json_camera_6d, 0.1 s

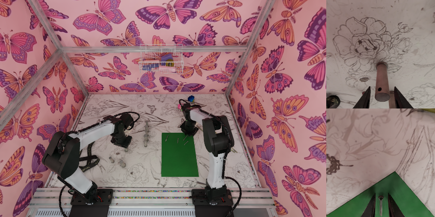R 161 174 975, 1 64 77, 77 49 -41, 18. L -229 222 877, 1 64 77, 95 23 -20, 34. Camera 882, -1 -63 -78
{"right": {"position": [0.161, 0.174, 0.975], "rotation": [0.639, -0.596, 0.486, 0.769, 0.490, -0.410], "gripper": 0.018}, "left": {"position": [-0.229, 0.222, 0.877], "rotation": [0.306, -0.736, 0.604, 0.952, 0.233, -0.199], "gripper": 0.034}}

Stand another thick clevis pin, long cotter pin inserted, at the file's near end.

{"right": {"position": [0.160, 0.173, 0.975], "rotation": [0.637, -0.596, 0.489, 0.771, 0.492, -0.405], "gripper": 0.000}, "left": {"position": [-0.228, 0.220, 0.874], "rotation": [0.305, -0.736, 0.604, 0.952, 0.232, -0.199], "gripper": 0.000}}
